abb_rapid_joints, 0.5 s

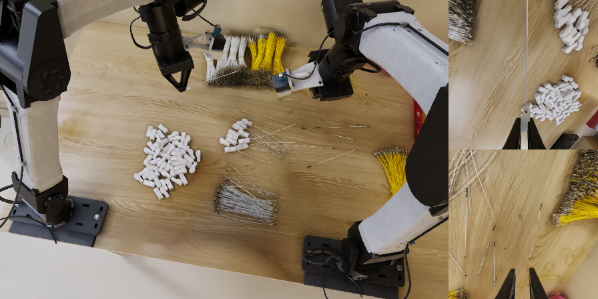R joints 18 98 75 -57 -2 -92, 331 -196 105, 16 9 -98, 93 33 18, 17. L joints -28 119 102 -81 16 33, 301 101 100, -26 -17 -95, -82 -48 31, 9. Camera -102 -63 704, 40 6 -91, 16 -99 0
T_ROB_R: MoveAbsJ [18.0,98.4,75.5,-57.1,-2.0,-91.9], vmax, fine, tool0;
T_ROB_R: g_MoveTo 16.7;
T_ROB_L: MoveAbsJ [-27.7,119.4,101.5,-81.1,15.7,32.8], vmax, fine, tool0;
T_ROB_L: g_MoveTo 8.9;

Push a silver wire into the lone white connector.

T_ROB_R: MoveAbsJ [10.5,104.0,67.0,-53.6,0.8,-90.7], vmax, fine, tool0;
T_ROB_R: g_MoveTo 17.0;
T_ROB_L: MoveAbsJ [-30.5,122.9,103.0,-74.5,4.5,42.4], vmax, fine, tool0;
T_ROB_L: g_MoveTo 0.0;
